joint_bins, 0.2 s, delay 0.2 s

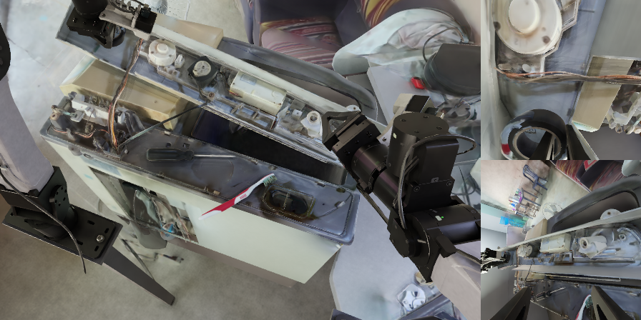R joints 31 58 32 -3 -6 54, 277 -114 184, 68 55 -48, 0 -66 -75, 63. L joints 9 104 89 -70 0 89, 347 371 136, 6 3 -100, -98 -18 -6, 14. Camera -76 -77 705, 42 16 -89, 36 -93 0

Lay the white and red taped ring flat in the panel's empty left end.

128 128 128 128 128 128 178 128 129 122 135 128 128 24
